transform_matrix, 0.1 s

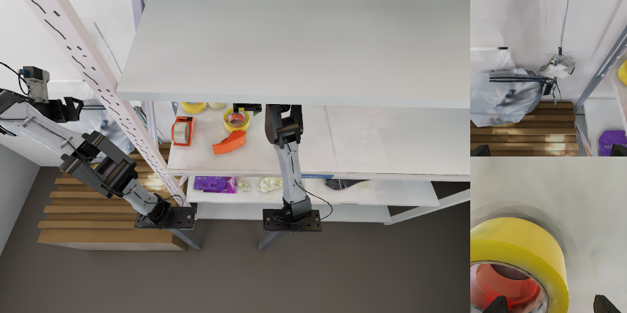R 434 -61 72, 3 0 -100, 7 -100 0, 67. L 273 505 304, 82 0 -57, 1 -100 2, 92. Camera -177 -15 851, 46 0 -89, 2 -100 1
right matrix: 0.997 0.069 0.025 0.434 0.069 -0.998 -0.001 -0.061 0.025 0.003 -1.000 0.072; gripper: 0.067
left matrix: 0.571 0.011 0.821 0.273 0.022 -1.000 -0.003 0.505 0.820 0.020 -0.571 0.304; gripper: 0.092

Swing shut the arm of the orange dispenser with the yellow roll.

right matrix: 0.997 0.078 -0.011 0.432 0.078 -0.997 -0.010 -0.062 -0.012 0.009 -1.000 0.037
left matrix: 0.571 0.010 0.821 0.273 0.022 -1.000 -0.003 0.505 0.821 0.019 -0.571 0.304
